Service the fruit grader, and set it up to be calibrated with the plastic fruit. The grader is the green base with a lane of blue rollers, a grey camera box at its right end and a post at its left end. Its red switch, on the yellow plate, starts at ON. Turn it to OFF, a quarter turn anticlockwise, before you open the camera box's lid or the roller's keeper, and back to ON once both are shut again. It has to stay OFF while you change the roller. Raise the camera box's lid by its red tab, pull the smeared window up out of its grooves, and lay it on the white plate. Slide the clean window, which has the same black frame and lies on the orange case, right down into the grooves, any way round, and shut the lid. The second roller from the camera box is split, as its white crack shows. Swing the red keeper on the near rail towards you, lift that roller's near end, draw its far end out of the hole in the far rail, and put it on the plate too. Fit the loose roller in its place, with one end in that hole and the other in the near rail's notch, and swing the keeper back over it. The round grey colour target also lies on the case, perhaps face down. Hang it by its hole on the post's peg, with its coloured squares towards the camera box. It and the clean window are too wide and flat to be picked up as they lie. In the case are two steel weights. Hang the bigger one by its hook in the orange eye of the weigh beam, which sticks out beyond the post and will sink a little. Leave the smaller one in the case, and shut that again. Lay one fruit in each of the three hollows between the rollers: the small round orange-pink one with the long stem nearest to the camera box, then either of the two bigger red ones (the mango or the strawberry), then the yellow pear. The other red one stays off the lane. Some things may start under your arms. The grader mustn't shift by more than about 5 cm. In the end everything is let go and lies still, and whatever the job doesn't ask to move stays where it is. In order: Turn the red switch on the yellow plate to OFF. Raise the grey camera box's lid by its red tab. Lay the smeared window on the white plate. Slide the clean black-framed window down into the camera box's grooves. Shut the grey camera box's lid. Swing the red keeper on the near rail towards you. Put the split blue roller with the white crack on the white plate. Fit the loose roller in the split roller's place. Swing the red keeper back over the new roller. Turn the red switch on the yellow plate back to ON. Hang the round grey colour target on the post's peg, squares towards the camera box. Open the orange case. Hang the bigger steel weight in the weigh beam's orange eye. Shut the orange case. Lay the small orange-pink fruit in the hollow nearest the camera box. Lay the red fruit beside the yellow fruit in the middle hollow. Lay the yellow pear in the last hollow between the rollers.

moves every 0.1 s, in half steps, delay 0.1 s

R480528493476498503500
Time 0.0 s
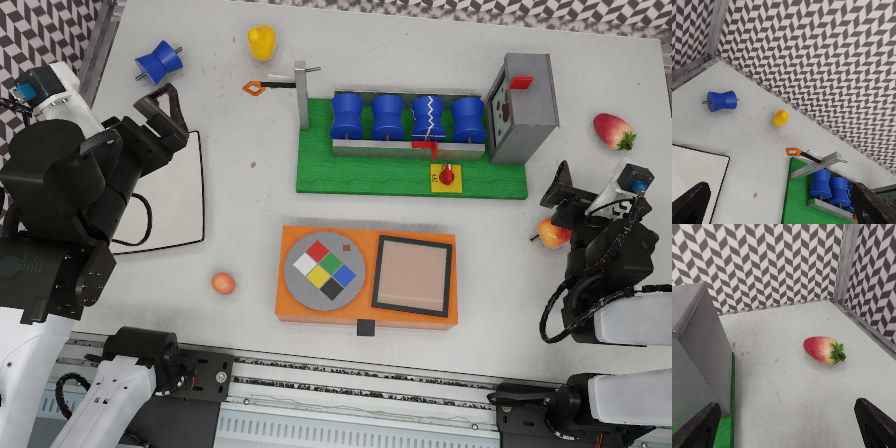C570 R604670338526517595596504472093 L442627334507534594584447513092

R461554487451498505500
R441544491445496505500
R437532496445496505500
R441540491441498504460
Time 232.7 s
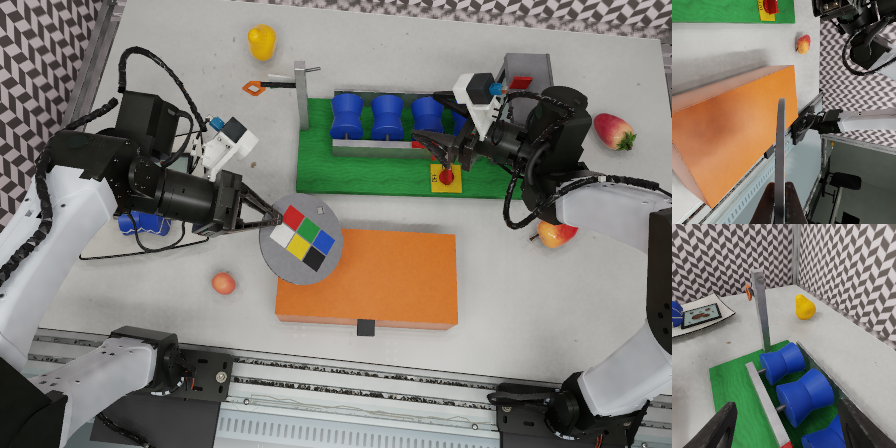C570 R533660355414519548549499587070 L484650305587550497549414485005

L519480578547452525496
L517484584550448525496
L514486587551446524496
L515476590558446522496
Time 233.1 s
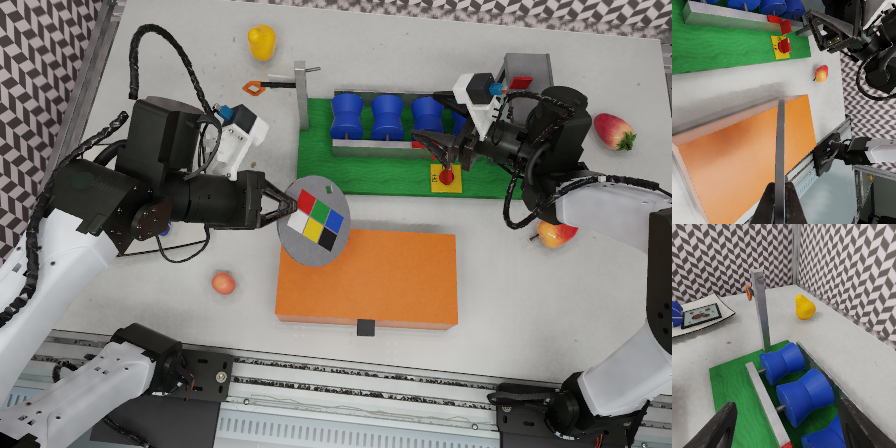C570 R533660355414519548549499587070 L488648310576562519565427476005

L513466591561446519496
L512458593565446517496
L512450593566446515496
L513448591566446513496
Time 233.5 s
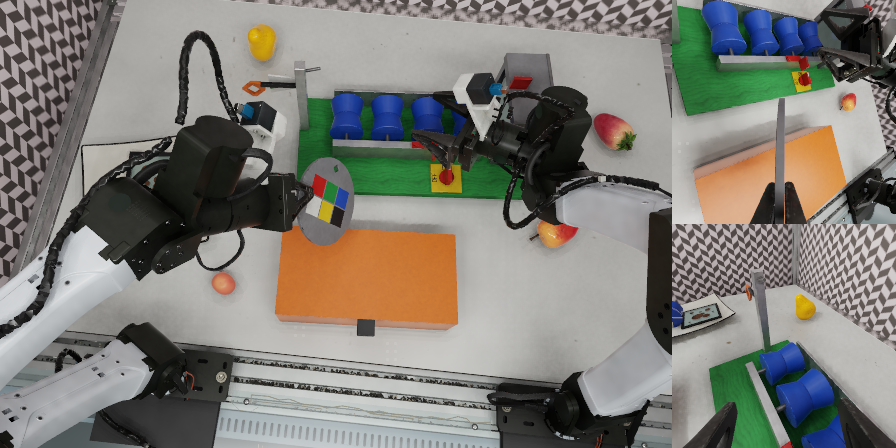C570 R533660355414519548549499587070 L493649315562566543578446470005

L513448591566446513496
L513444588567446511496
L513438586569446510496
L511434581570446508496
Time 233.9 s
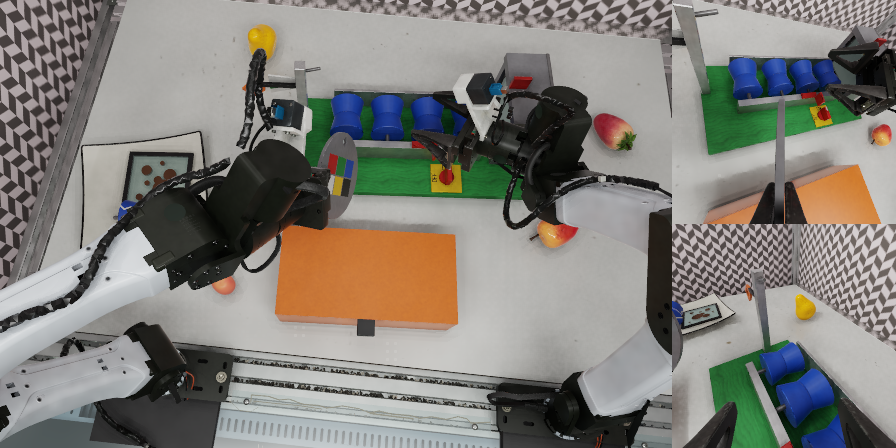C570 R533660355414519548549499587070 L498648323545560566589466470005

L509428577571448507496
L511422573571450504496
L512416569572450502496
L511424566568452501496
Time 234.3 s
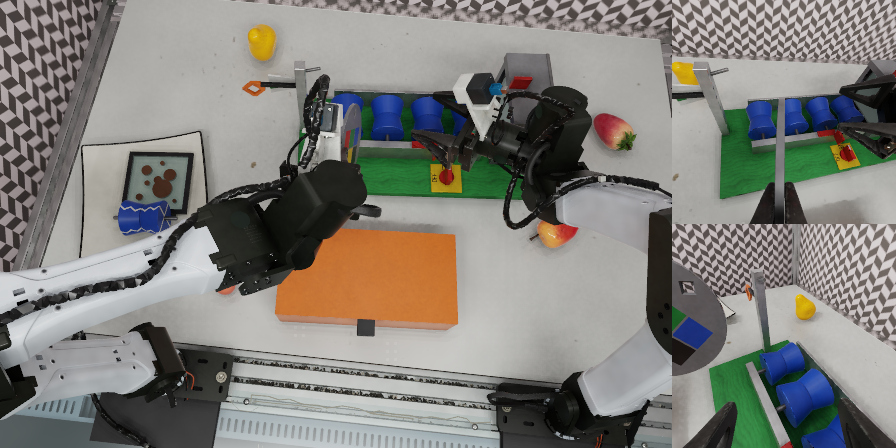C570 R533660355414519548549499587070 L504647331527545585596486476005

L510432562565456501496
L496448563556460496496
L483462562550466491496
L466474558542472486496
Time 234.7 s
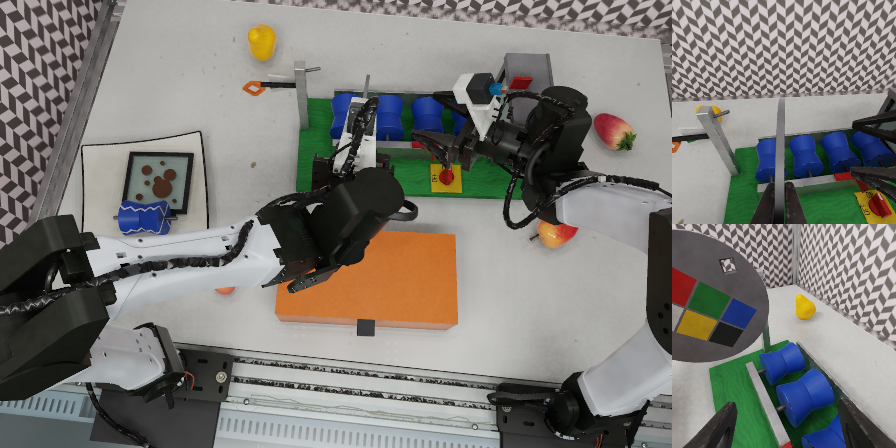C570 R533660355414519548549499587070 L509647339514526596599502485005

L456482557533478484496
L451484553528482480496
L455488548526486480496
L466496536523490480496
